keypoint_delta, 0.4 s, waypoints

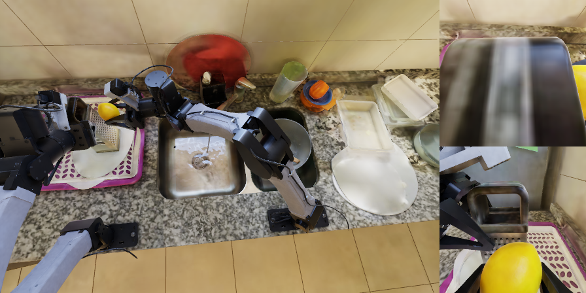R -284 535 300, -98 12 -15, -14 4 99, 55. L -357 536 251, -9 71 70, 99 -1 15, 65. Camera 707, 6 93 36, 100 -6 0

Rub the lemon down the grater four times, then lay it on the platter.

R479524490500508507504516493 L506514494515512479525520489
